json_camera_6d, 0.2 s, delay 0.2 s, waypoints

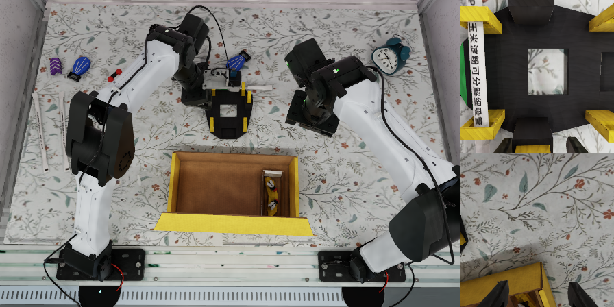R 176 -70 789, 5 17 98, 94 32 -10, 53. L -57 -142 907, 33 33 89, -1 94 -34, 41. Camera 867, 1 -31 -95
{"right": {"position": [0.176, -0.070, 0.789], "rotation": [0.337, -0.930, 0.145, 0.940, 0.324, -0.103], "gripper": 0.053}, "left": {"position": [-0.057, -0.142, 0.907], "rotation": [0.945, -0.106, -0.309, -0.007, 0.939, -0.343], "gripper": 0.041}}

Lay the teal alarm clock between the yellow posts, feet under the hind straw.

{"right": {"position": [0.212, -0.123, 0.806], "rotation": [0.423, -0.906, 0.021, 0.899, 0.417, -0.132], "gripper": 0.064}, "left": {"position": [-0.061, -0.150, 0.891], "rotation": [0.943, -0.097, -0.317, -0.007, 0.950, -0.311], "gripper": 0.041}}
